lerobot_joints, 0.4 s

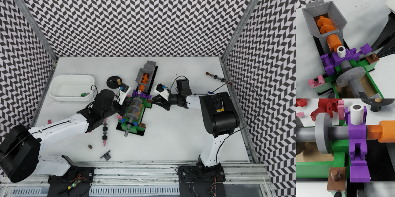R joints 12 109 53 7 -55 -41, 366 -86 62, 19 88 -43, 97 -24 -5, 13. L joints -39 80 41 9 0 1, 322 44 146, 66 -56 -49, -64 -76 0, 22. Camera -119 -39 880, 52 -1 -85, -1 -100 1
{"right_j1.pos": 11.9, "right_j2.pos": 108.8, "right_j3.pos": 52.8, "right_j4.pos": 7.5, "right_j5.pos": -55.3, "right_j6.pos": -40.9, "right_grip.pos": 12, "left_j1.pos": -39.0, "left_j2.pos": 80.0, "left_j3.pos": 41.3, "left_j4.pos": 9.2, "left_j5.pos": 0.4, "left_j6.pos": 1.4, "left_grip.pos": 21}

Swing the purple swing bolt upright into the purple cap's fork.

{"right_j1.pos": 14.7, "right_j2.pos": 107.9, "right_j3.pos": 56.9, "right_j4.pos": 7.9, "right_j5.pos": -51.1, "right_j6.pos": -37.4, "right_grip.pos": 0, "left_j1.pos": -39.0, "left_j2.pos": 80.0, "left_j3.pos": 41.3, "left_j4.pos": 9.2, "left_j5.pos": 0.4, "left_j6.pos": 1.4, "left_grip.pos": 21}
